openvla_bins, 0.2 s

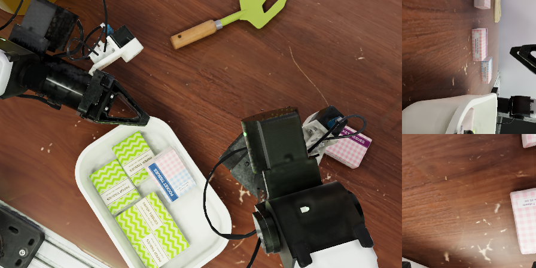R 96 47 658, 3 -12 99, 74 67 6, 82. L -93 -24 705, 88 41 25, 28 -1 -96, 4. Camera 760, 0 -21 -98

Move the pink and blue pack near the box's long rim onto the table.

106 134 123 134 121 140 215 128 128 128 128 128 128 11
